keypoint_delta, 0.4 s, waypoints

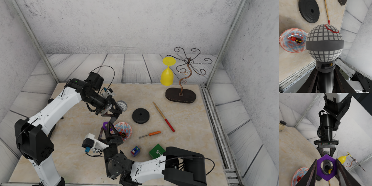R -146 613 343, -26 -16 95, 70 -71 7, 45. L -113 653 444, 71 69 -11, 70 -71 7, 31. Camera 895, 0 75 66, 100 1 0

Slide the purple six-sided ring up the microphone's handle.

R500500500510490501490510499 L496494486490510500510489501
